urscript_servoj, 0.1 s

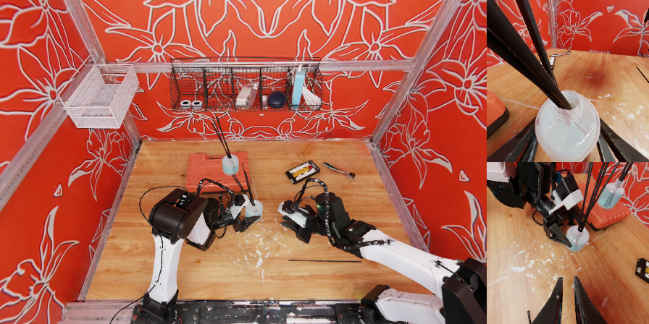R joints 33 70 34 -3 -21 -26, 255 -67 121, 42 69 -59, 90 -42 15, 16. L joints -24 124 34 76 43 10, 343 35 40, 40 -90 -18, -91 -41 0, 68. Camera -130 69 877, 65 0 -76, 0 -100 0
servoj([0.5752, 1.2218, 0.6008, -0.0548, -0.3641, -0.4584]) # right
rq_move(211) # right
servoj([-0.4121, 2.1630, 0.5977, 1.3190, 0.7520, 0.1766]) # left
rq_move(69) # left

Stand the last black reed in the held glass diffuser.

servoj([0.5708, 1.2025, 0.6964, -0.4420, -0.3235, -0.6417]) # right
rq_move(92) # left
